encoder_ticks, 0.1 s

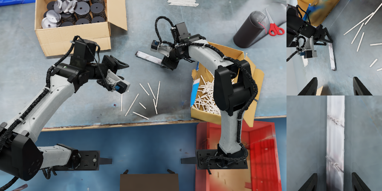R joints 20 128 97 -41 -18 -43, 451 -89 28, 18 40 -90, 92 -40 0, 53. L joints -20 85 64 -30 35 103, 323 91 179, 28 -71 -64, -58 40 -71, 54. Camera -11 13 849, 33 0 -94, -1 -100 -1
2276,3501,3156,1586,1838,1556,53,1822,3015,2771,1706,2446,3218,54

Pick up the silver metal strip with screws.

2280,3518,3161,1587,1849,1568,52,1822,3015,2771,1706,2445,3218,54
